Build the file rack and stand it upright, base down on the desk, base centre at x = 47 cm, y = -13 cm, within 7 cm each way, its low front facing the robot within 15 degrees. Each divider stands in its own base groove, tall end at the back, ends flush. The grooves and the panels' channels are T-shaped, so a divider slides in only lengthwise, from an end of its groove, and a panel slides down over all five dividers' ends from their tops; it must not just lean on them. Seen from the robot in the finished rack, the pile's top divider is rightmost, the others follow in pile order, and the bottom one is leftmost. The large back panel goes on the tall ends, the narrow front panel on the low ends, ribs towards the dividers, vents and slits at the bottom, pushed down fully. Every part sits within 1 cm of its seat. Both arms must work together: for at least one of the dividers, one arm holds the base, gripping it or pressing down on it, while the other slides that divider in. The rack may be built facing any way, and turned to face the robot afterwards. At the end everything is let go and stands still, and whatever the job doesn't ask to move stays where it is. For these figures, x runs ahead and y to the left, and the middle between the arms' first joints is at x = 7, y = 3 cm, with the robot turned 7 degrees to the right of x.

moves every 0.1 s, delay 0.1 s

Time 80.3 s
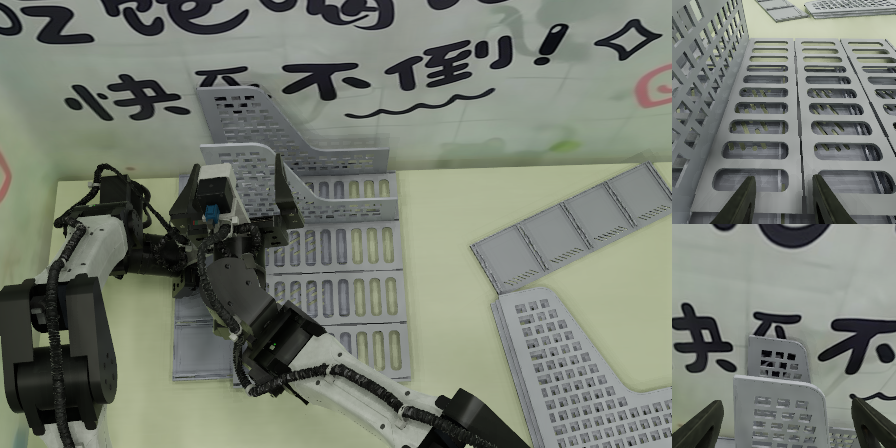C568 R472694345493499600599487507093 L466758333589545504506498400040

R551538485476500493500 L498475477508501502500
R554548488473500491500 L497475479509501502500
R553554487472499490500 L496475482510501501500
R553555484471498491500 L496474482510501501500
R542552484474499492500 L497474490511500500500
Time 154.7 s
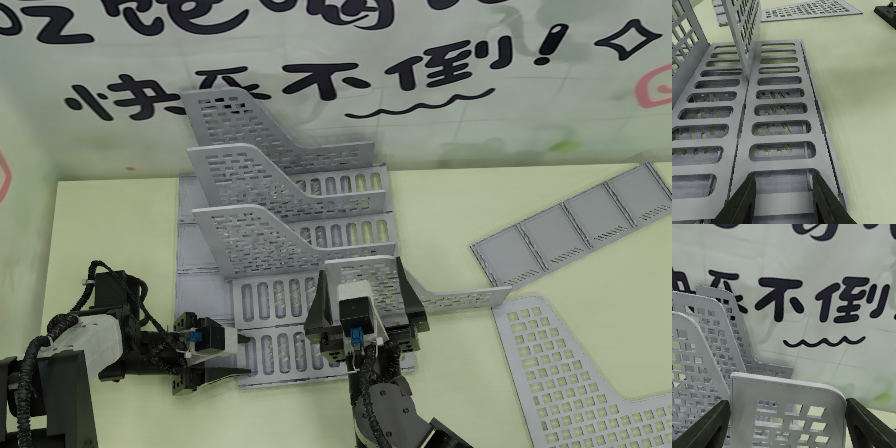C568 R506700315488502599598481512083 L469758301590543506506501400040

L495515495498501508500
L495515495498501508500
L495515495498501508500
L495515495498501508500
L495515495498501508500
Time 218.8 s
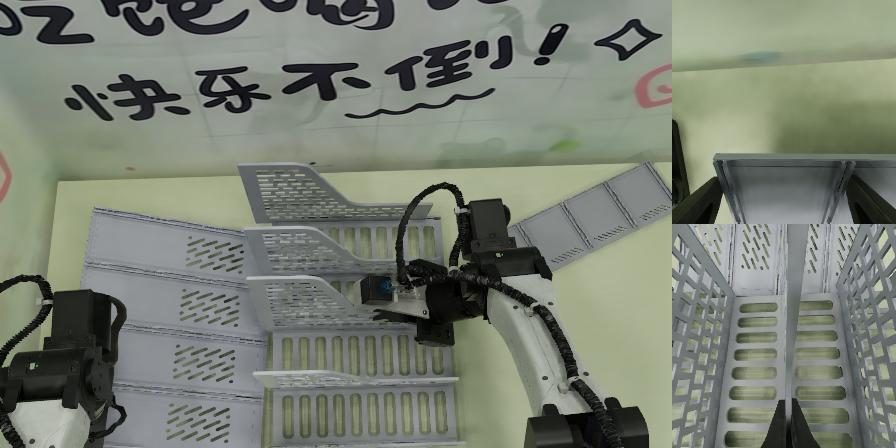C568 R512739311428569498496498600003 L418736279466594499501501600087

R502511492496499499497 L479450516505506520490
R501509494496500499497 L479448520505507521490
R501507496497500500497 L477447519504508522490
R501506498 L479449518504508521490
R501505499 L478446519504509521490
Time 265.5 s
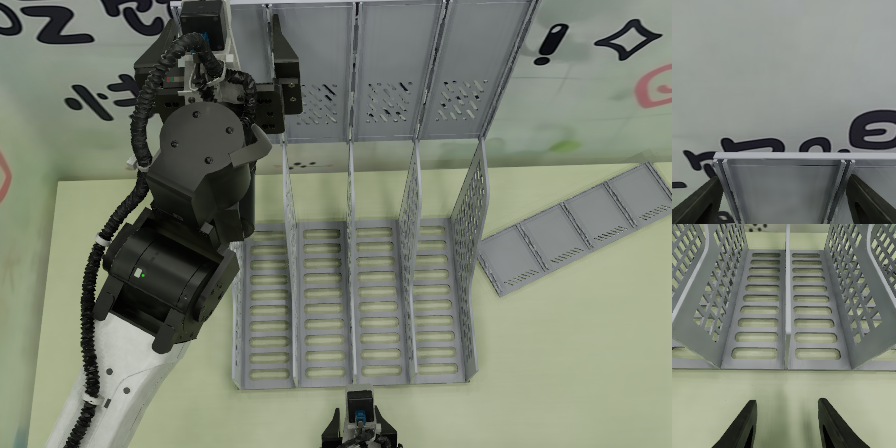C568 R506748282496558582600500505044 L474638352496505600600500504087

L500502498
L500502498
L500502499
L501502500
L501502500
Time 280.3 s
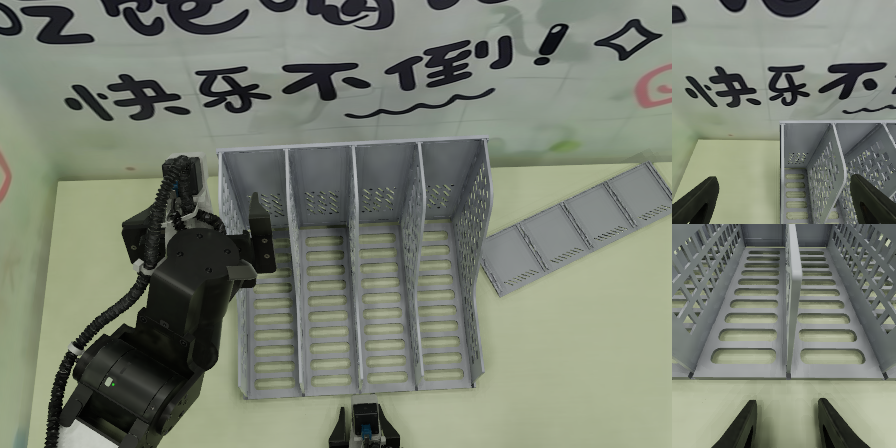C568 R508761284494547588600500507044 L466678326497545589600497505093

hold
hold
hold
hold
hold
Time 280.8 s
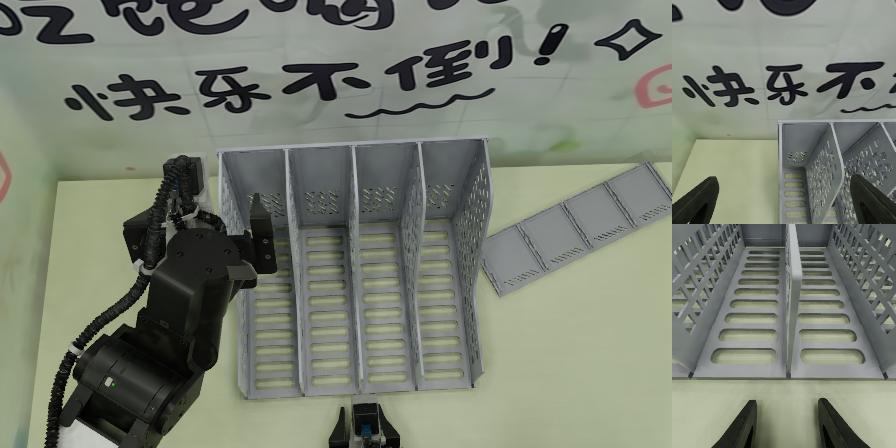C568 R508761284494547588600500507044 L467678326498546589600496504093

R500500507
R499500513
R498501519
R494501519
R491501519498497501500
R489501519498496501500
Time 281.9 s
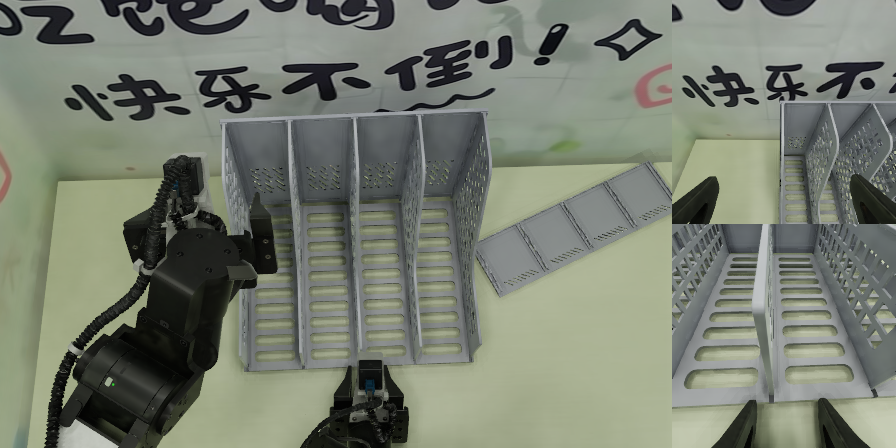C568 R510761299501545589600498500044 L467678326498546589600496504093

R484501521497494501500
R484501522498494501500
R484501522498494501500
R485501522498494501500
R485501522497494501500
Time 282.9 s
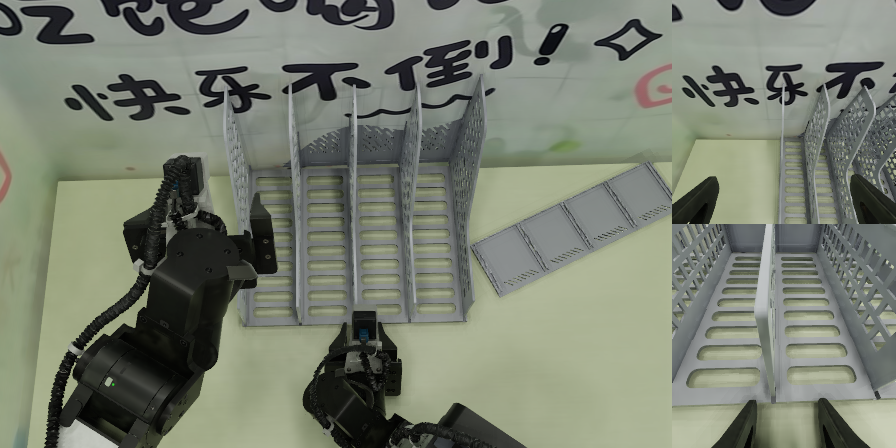C568 R508761313501546589600498500044 L467678326498546589600496504093

R482502518498495502500
R485502514498496502500
R485502514498496502500
R486502513498496502500
R486502512497496502500
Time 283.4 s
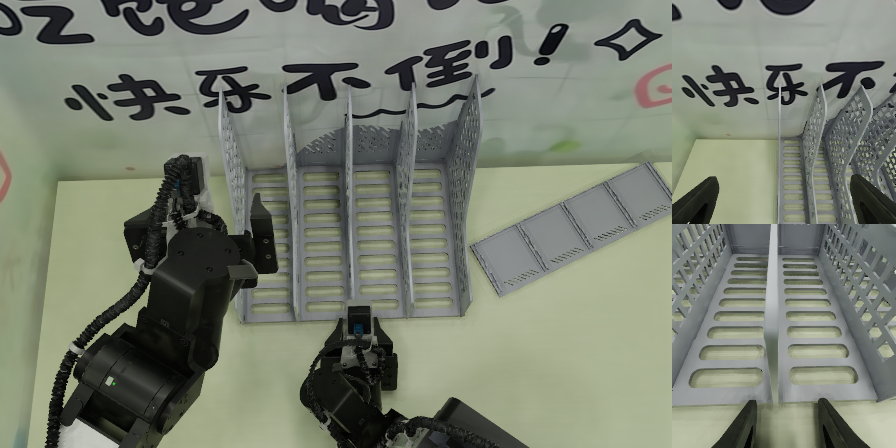C568 R507760315501545589600497501044 L467679326498546589600497504093

R486502512497496502500
R486502512497496502500
R488501507497496503500
R489501502497496502500
R491500496497496502500
R494499489497496502500
R494490482494496503500
R495482476491496503500
R495471472489497503500
R494464471487498503500
R493475479489499503500
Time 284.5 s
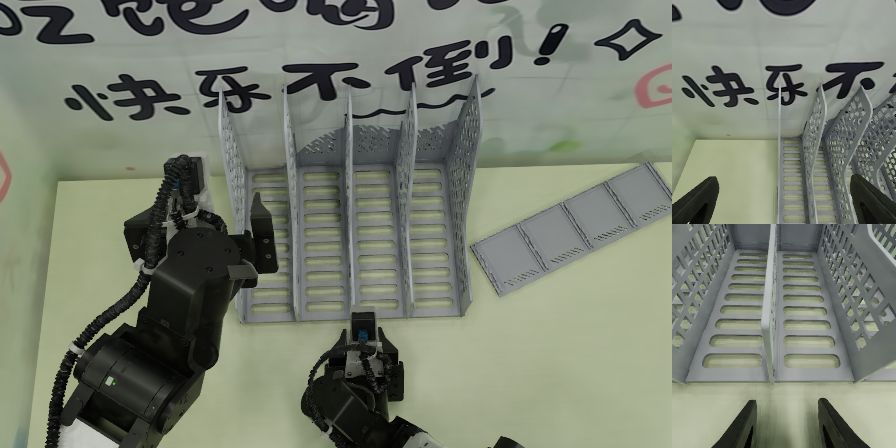C568 R508755309499552586600496503044 L467679326498546589600496504093

R493485488492499503500
R495498492495499502500
R493497495497499503500
R489492499500499505500
R487490500501499506500
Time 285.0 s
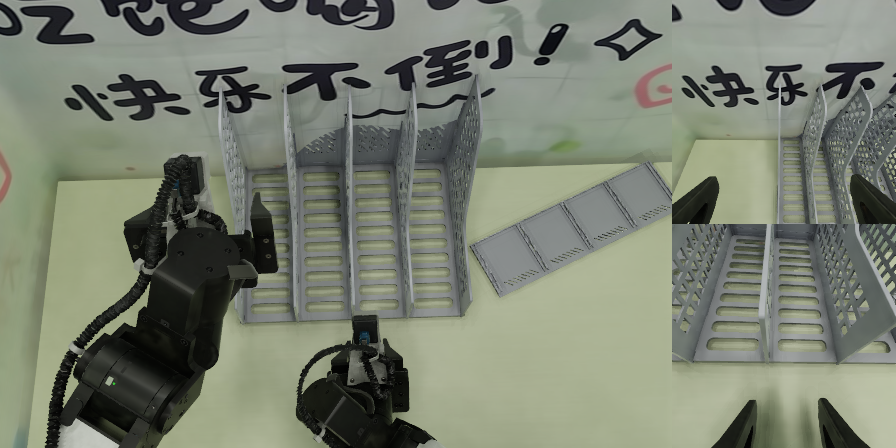C568 R510752305501559581600493503044 L467678326498546589600496504093

R487488502502499506500
R489488503502499506500
R493491503502500505500
R496494501
R498497501
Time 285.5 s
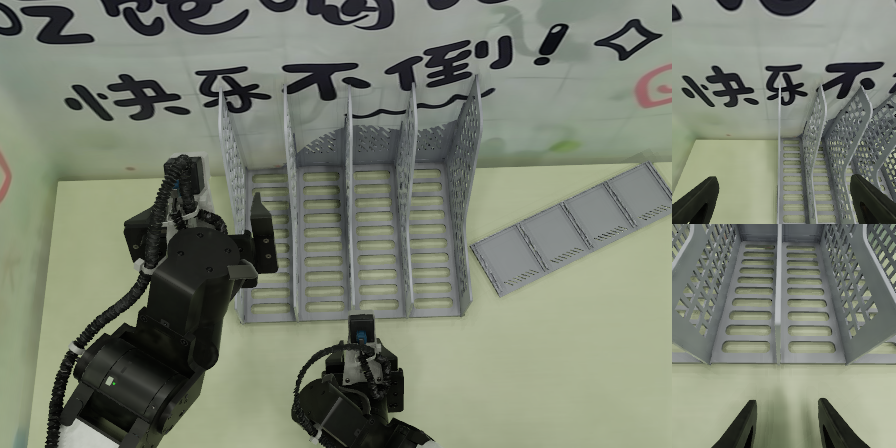C568 R507750305498559581600498504044 L467678326498546589600496504093

R498498501
R499498501
hold
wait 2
R515499500499498499540
R530499499498497499540
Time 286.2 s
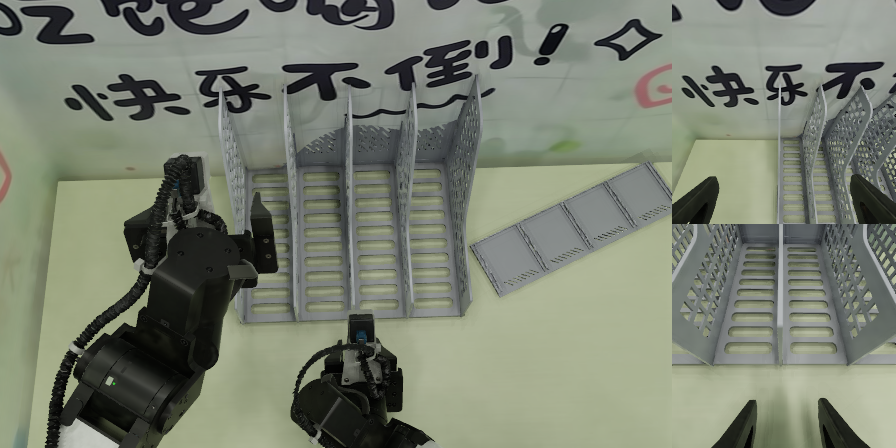C568 R507750305497558581600500504054 L467678326498546589600496504093

R543501497496495498530
R540511494495495494510
R538516491493493492506
R539519489491491491500
R549519489491491491500
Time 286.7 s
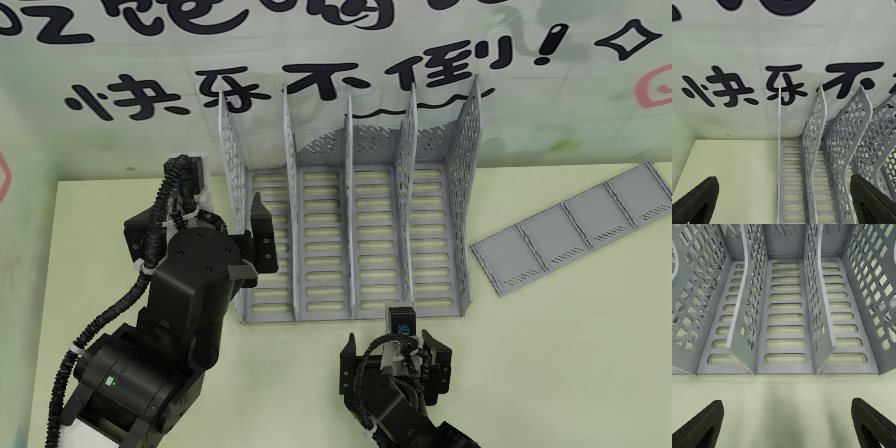C568 R518745306493557582600505505093 L467678326498546589600496504093

R536518489491491492500
R532521487490489492500
R533523486489487492500
R542523485489488493500
R528522485490488494500
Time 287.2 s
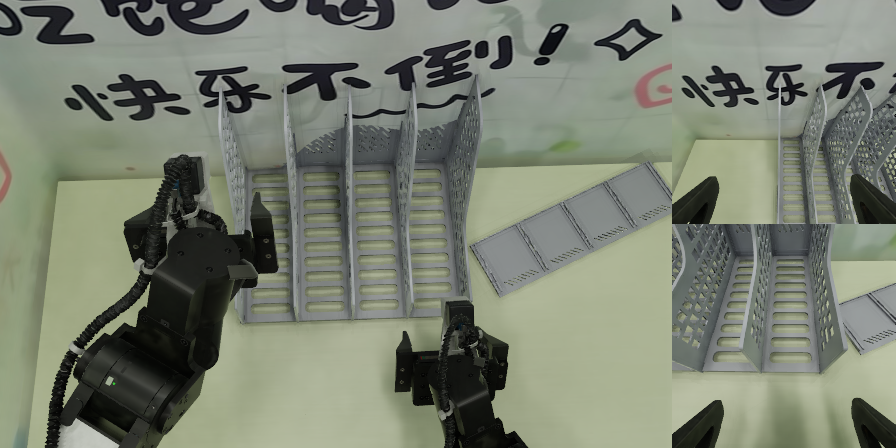C568 R537743307494560580600502506093 L467678326498546589600496504093

R522522484489485495500
R523523484489484496500
R533518486490486497500
R519513489493486499500
R515507494494483500500
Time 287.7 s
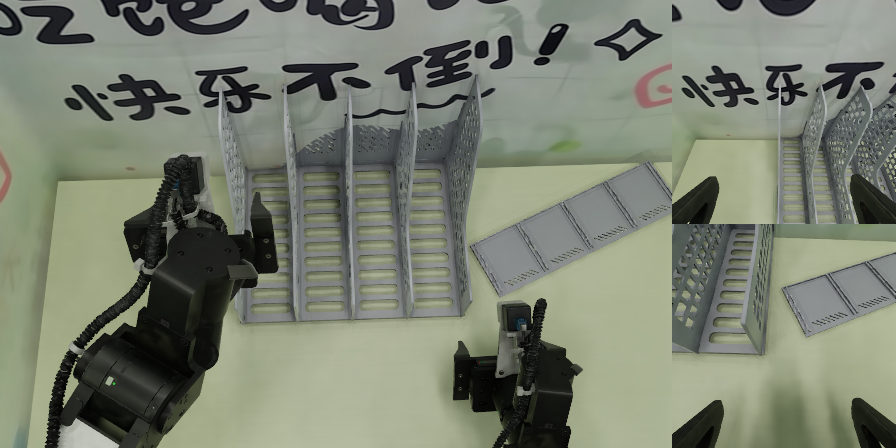C568 R554747304496567574600498507093 L467678326498546589600496504093

R519502498495482500500
R530501500495484500500
R517501499498485500500
R513502504498484500500
R517501509498484501500
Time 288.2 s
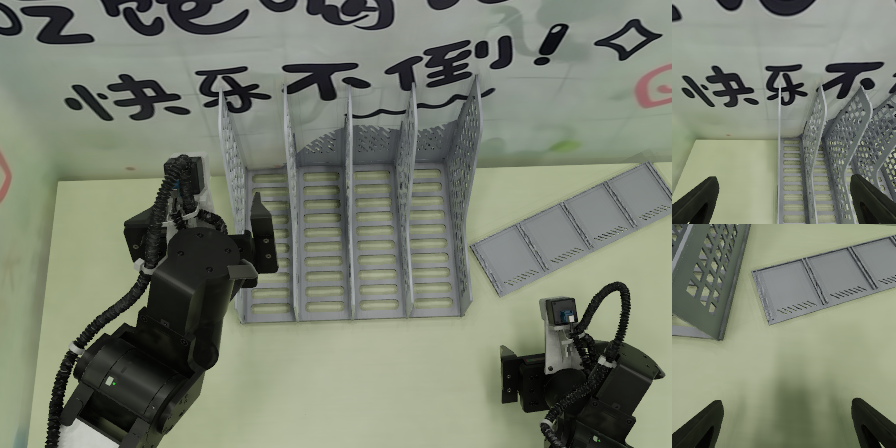C568 R567747304490572568599498516093 L467678326498546589600496504093

R527500513497487501500
R528501519497487501500
R522501522497487501500
R522502526496487502500
R513504515497490503500
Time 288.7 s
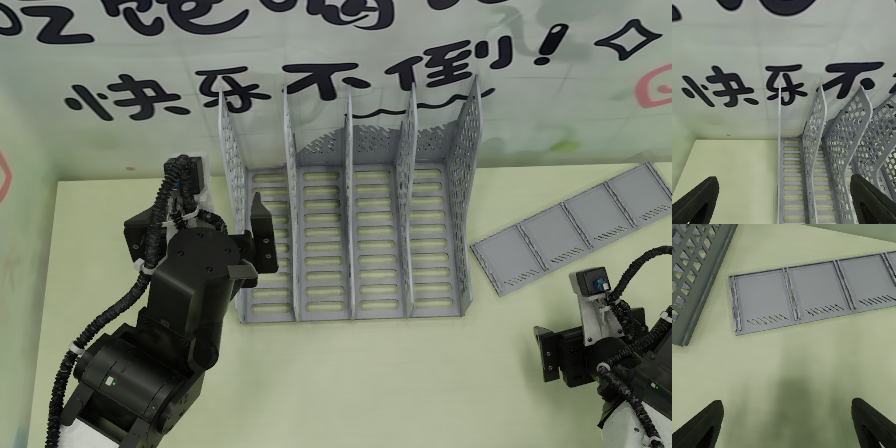C568 R579746313485576563596497527093 L467678326498546589600496504093

R512507515496491503500
R511509517495491504500
R516509525494491504500
R512512530494491504500
R506516531493491504500
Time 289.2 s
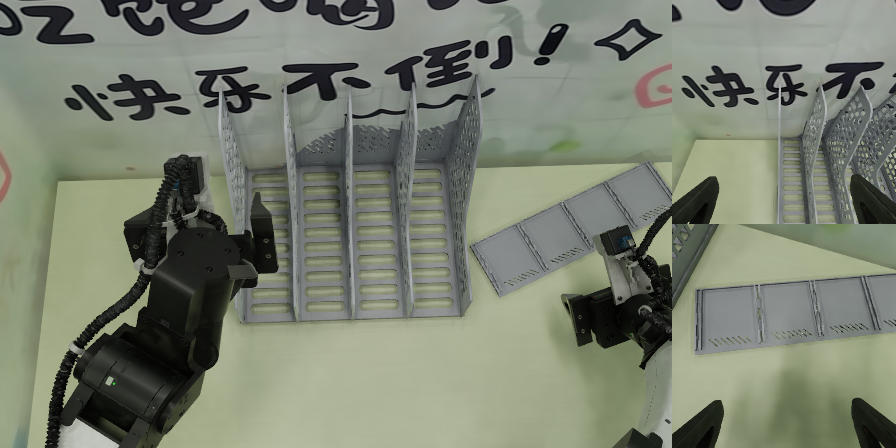C568 R589744325482578560594496534093 L467678326498546589600496504093

R499519518493493505500
R489524515492493504500
R484525511493495504500
R484526514493495504500
R486525512494496504500
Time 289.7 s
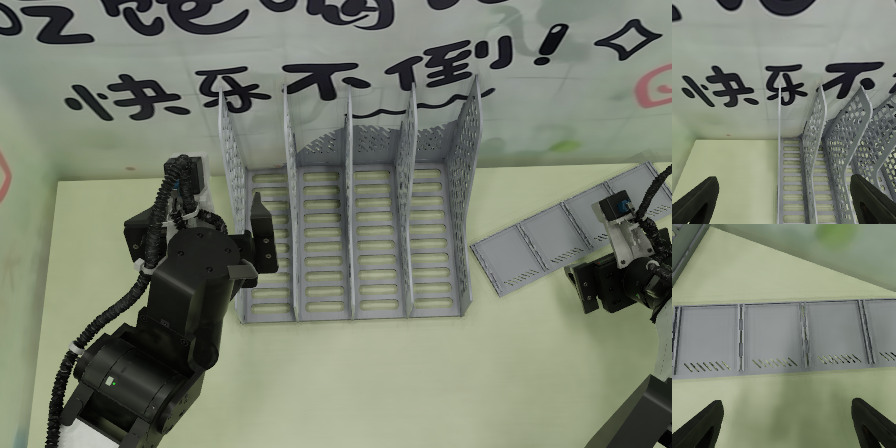C568 R589747335478580555591497541093 L467678326498546589600496504093

R490523510495498503500
R491521507496499503500
R492519507496500503500
R494518508497500503500
R496516509498500502500
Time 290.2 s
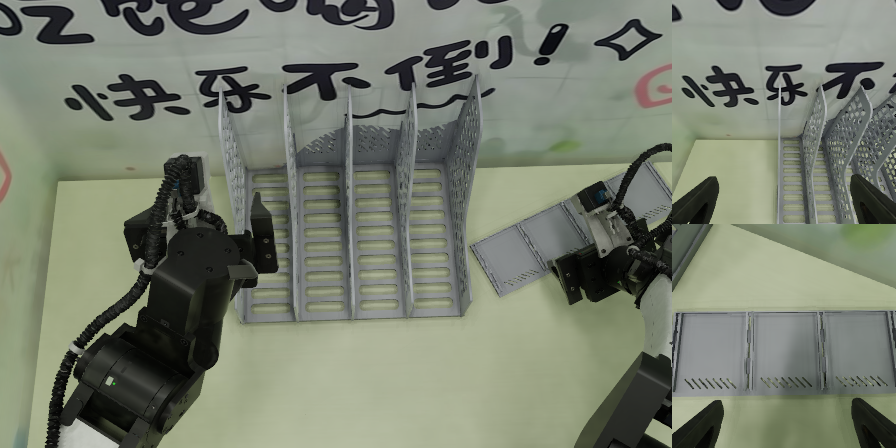C568 R585751339476582551590500543093 L467678326498546589600496504093

R496517508
R495517508
R496516506
R497515505498500503500
R499513503
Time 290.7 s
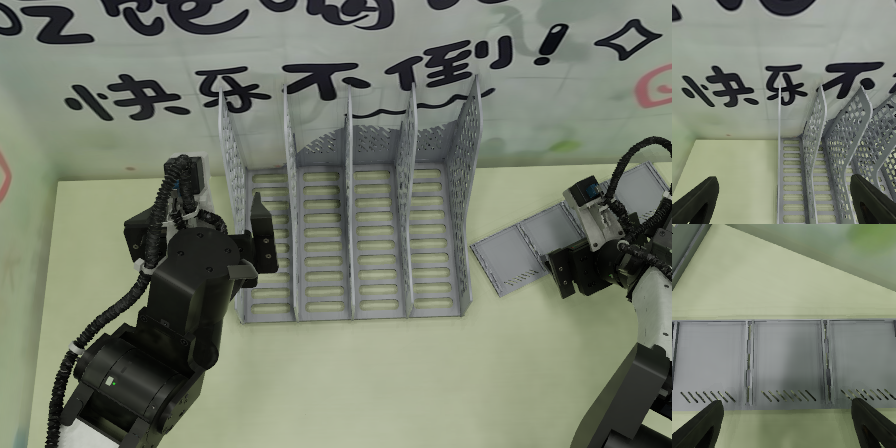C568 R584752341476583551590500544093 L467678326498546589600496504093

R500513502
R499513501498499503500
R498514500498499503500
R498512500
R498506500
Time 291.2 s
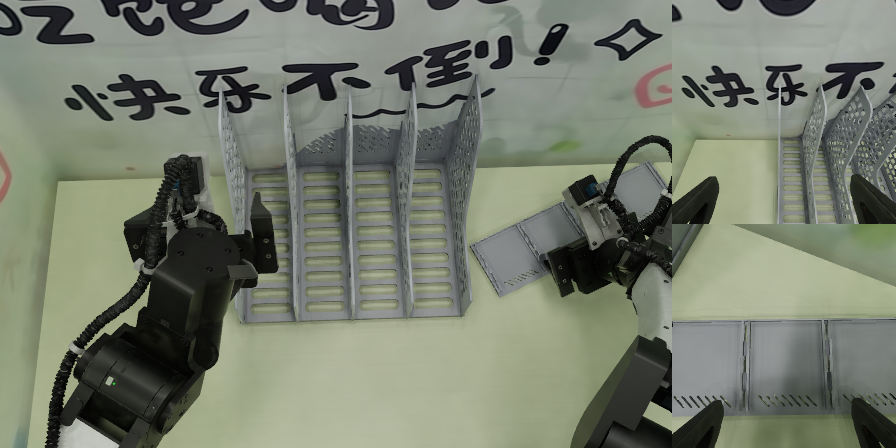C568 R584755341475583549590501543093 L467678326498546589600496504093

hold
hold
hold
hold
hold
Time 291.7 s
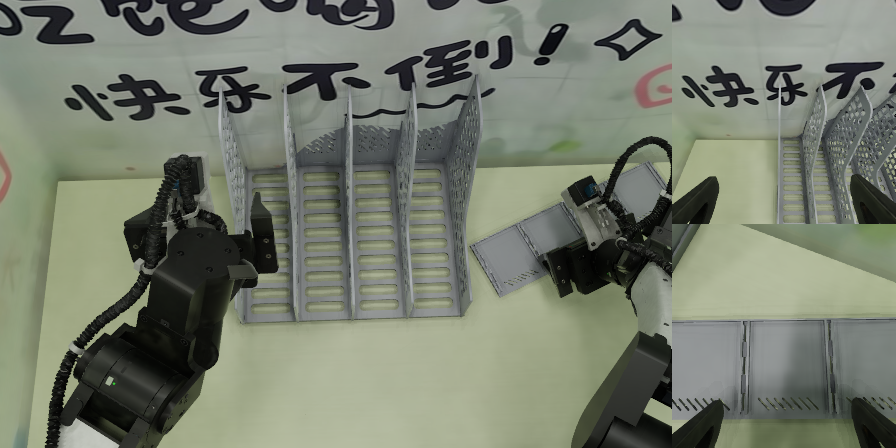C568 R584755342474583549590502544093 L467678326498546589600496504093

hold
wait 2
R500504500
R500507500500500499500
R500507500
R500508500
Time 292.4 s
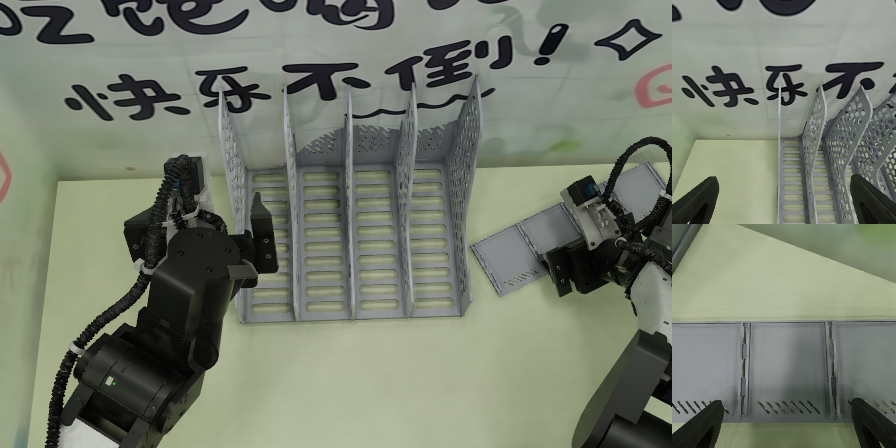C568 R584756342474582550590502544093 L467678326498546589600496504093

R500511499
R499512498499500499500
R498510497
R498507495
R497506495
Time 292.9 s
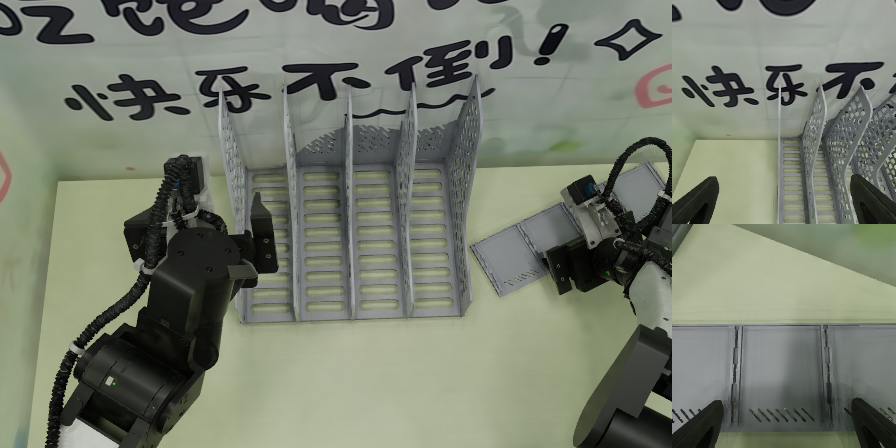C568 R584757344474582551590501544093 L467678326498546589600496504093

R497507494
R497507494
R498505495
R499502498
hold
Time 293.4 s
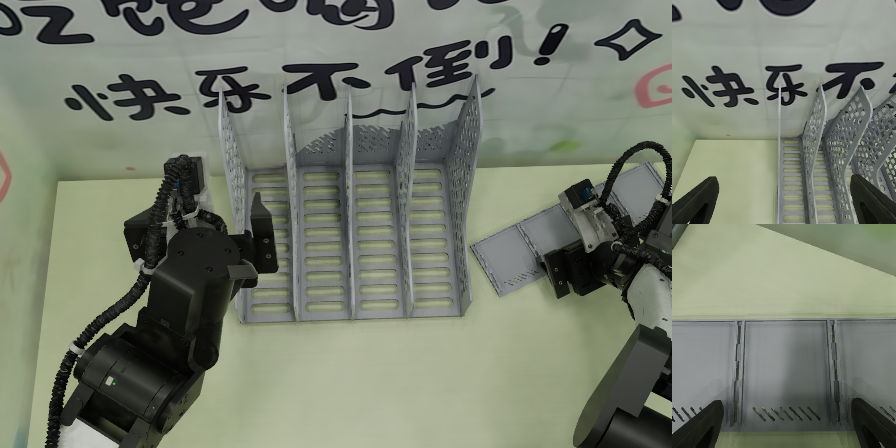C568 R584759342474582550590502544093 L467678326498546589600496504093

hold
hold
hold
hold
hold
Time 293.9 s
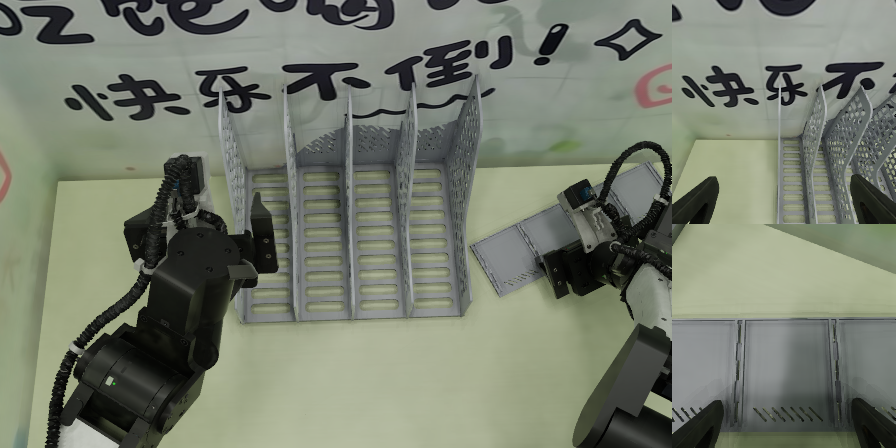C568 R584759342474583550590501544093 L467678326498546589600496504093

hold
R500501500
R500504499
R500506500
R501507500
R501505501
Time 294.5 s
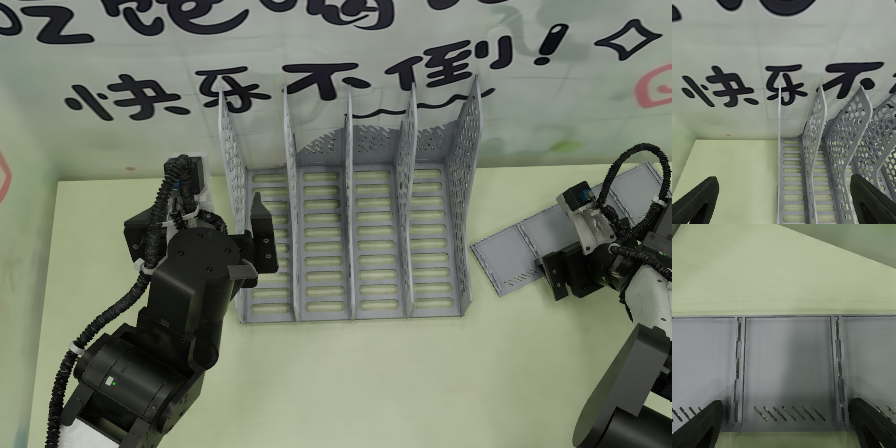C568 R584760342475583550590501544093 L467678326498546589600496504093

R501504501
R501504500
R501504500
R501504500
R500504500
R500502500
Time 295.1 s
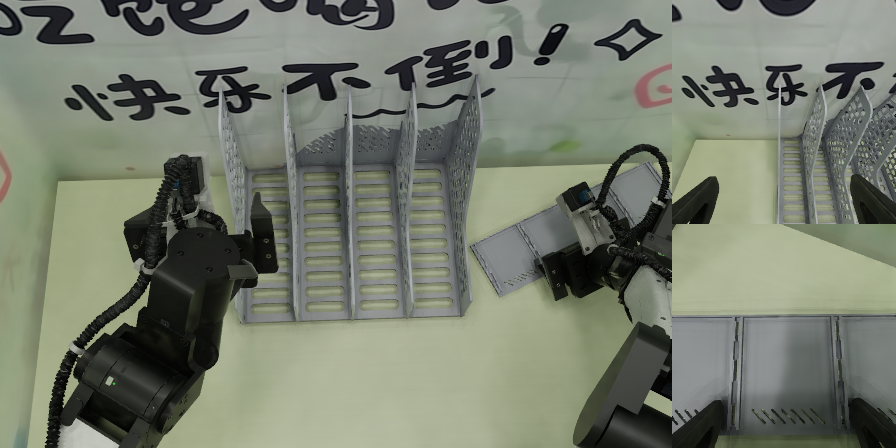C568 R584760342475583550590501544093 L467678326498546589600496504093

hold
hold
hold
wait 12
R500501499500500500477
R500501499500500500477
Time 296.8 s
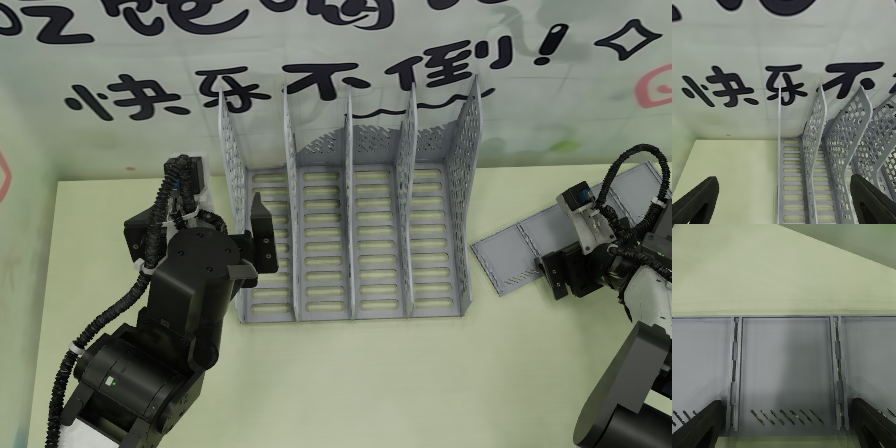C568 R584760343475582551590500544090 L467678326498545589600496504093

R500501498499500501484
R500501498499500501484
R500501499499500500484
R499501499
hold
R500501498
hold
R500496500501500499490 L507506506501507503460
R500491501502499498490 L515513513503514506460
R502485497504498496490 L522519518504521509469
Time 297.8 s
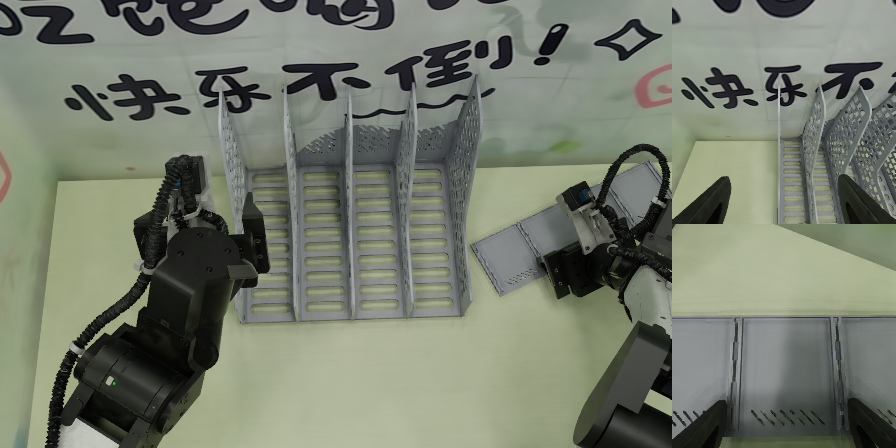C568 R584760343475582551590500544087 L468679327500545589600498501065

R503479492505496494490 L524522520505524510490
R504471484506492490490 L526517520507526510495
R505463479508489486490 L527513518509527509500
R510455473510487482490 L526510516511526509500
R513449470511486480490 L524509514512525509500
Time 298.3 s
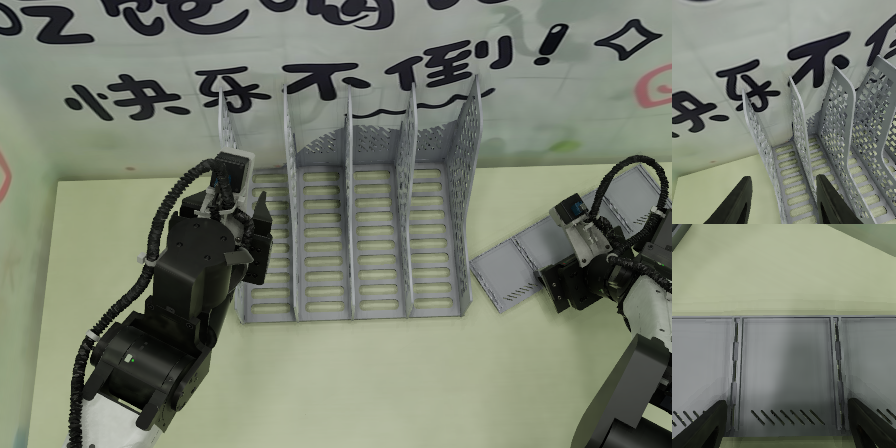C568 R582759336474583549586497551087 L474688333517543589597511476046

R513454479511488482490 L520505510510520506500
R510455478511487482490 L518504508511520506500
R506458473510486482490 L517504507512520506500
R505462476509488484490 L514505505510517506500
R500459475511487483490 L515507504511518507500
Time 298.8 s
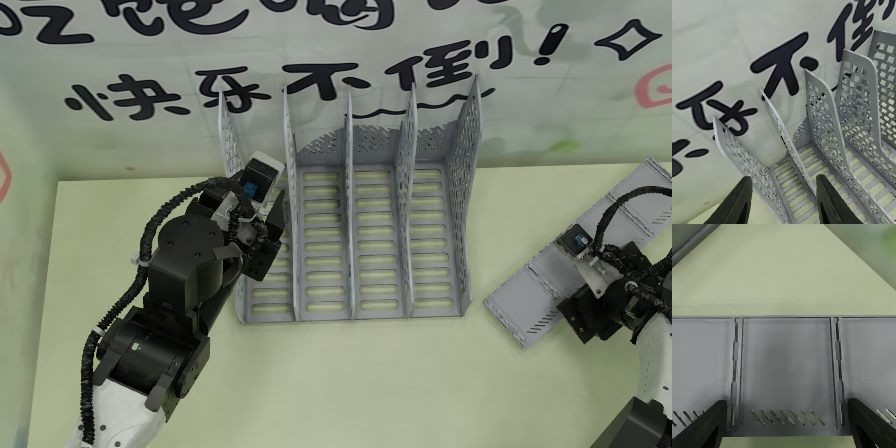C568 R585748325480583552575479563087 L479692337532536588587524458046

R495458474513485483490 L515506503513520507500
R495465479512488486490 L512505502511516506500
R489464480514487487490 L512506500511517506500
R481464481516485488490 L513504499513518507500
R481468484515487491490 L510504498511516506500
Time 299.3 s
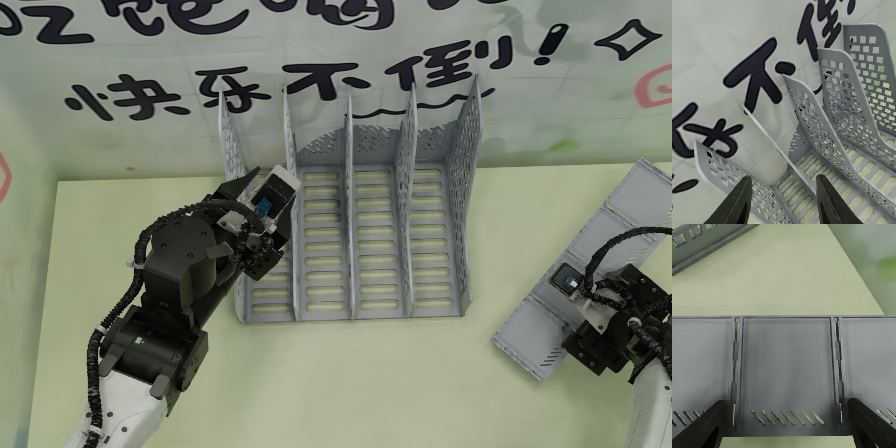C568 R582741315484582555560463571087 L482695338545530584576537447046

R476465486518486491490 L509506497512515506500
R472466487519485492490 L510506496513516506500
R471469487518487493490 L508506496512515506500
R468467487519485493490 L508506495513516506500
R465467487519484494490 L508505493515516507500
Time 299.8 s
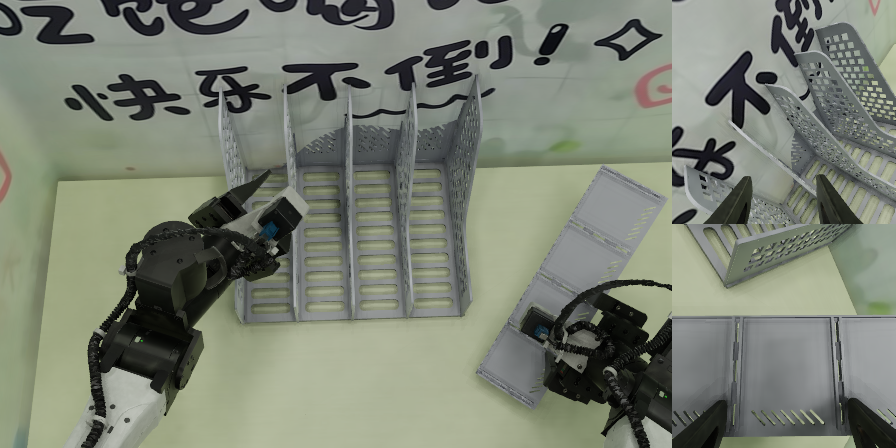C568 R573735307481575563545449573087 L484697338555524580564551442046

R467471488516485495490 L508505492513515506500
R463472488514484496490 L507506491515515507500
R459473487512482496490 L506506489516516507500
R463477489510484497490 L505506490514514506500
R460478489507482497490 L505507488515515506500
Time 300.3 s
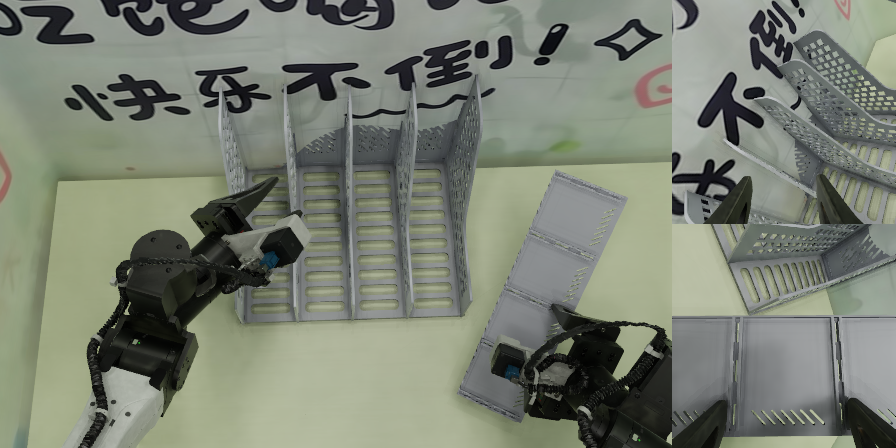C568 R562729301474569568530439573087 L485699336564517575550565443046

R457481489503480498490 L506506486517516507500
R465482491503484498490 L504506487513513506500
R466478492502484498490 L504507485515514507500
R464473494501483496490 L504507483517515507500
R457471494500478496490 L502511479519516508500
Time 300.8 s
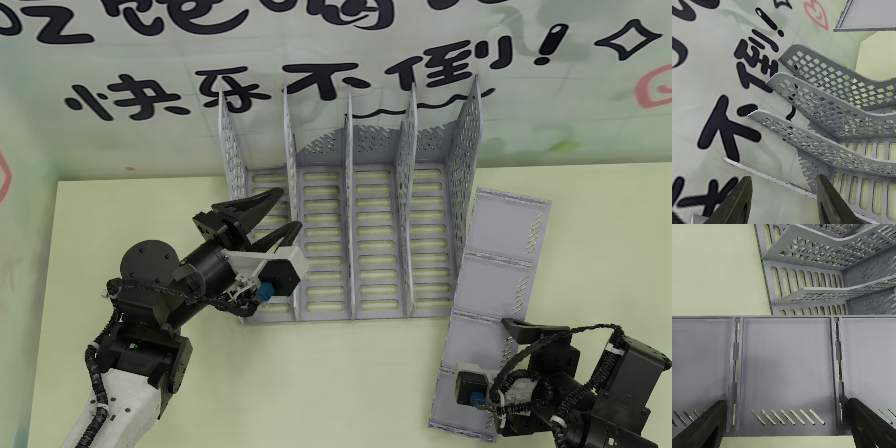C568 R548729297459572557513443581087 L485701333573510568536578450046

R456474493497478496490 L502513477521516509500
R459478492495480496490 L502511475522517509500
R459479491494481496490 L502509474524517509500
R459479491494482497490 L501510473524517509500
R460479491494483498490 L500511471524517509500
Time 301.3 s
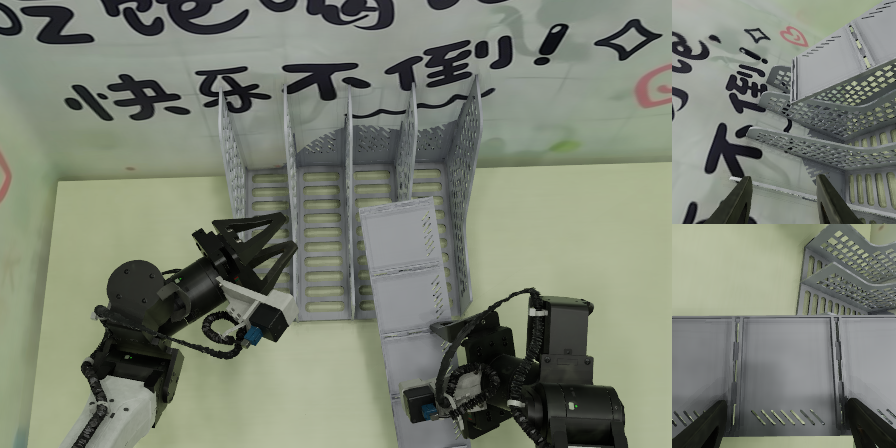C568 R529726293447579531480453586087 L485705327582503557520592466046

R459478492494483499490 L500511469524516509500
R459478492493483499490 L499512467524516509500
R472480495497490500490 L499513466524516508500
R486481497500496501490 L499513465523516508500
R492482495503498503490 L503512461524518508500
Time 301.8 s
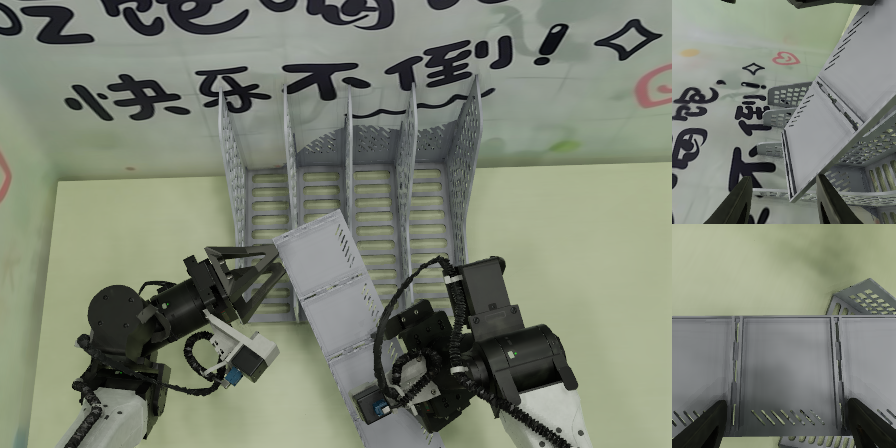C568 R515725291447585508459466585087 L483708319588498547506600493046

R493481496504498504490 L501512461524518508500
R494481499505498504490 L499514464523516508500
R494480500505499504490 L497514468519513507500
R495482500505499504490 L497513471516511506500
R496486499504499504490 L498511479510509504500
